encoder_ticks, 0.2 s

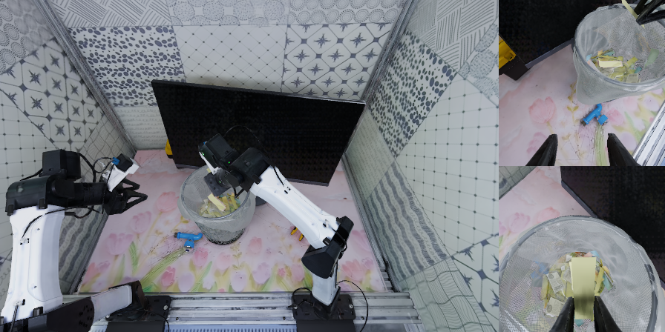R joints 51 105 124 -72 9 8, 303 30 323, 47 37 -80, 63 -77 2, 18. L joints 12 69 92 -85 39 51, 247 255 344, 48 -55 -69, -75 -67 1, 45. Camera -103 -76 888, 63 1 -77, 0 -100 -2
2624,3246,3454,1228,2147,2140,18,2187,2833,3092,1084,2493,2634,45

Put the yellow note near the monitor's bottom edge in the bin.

2626,3283,3411,1195,2110,2128,14,2187,2833,3092,1084,2493,2634,45
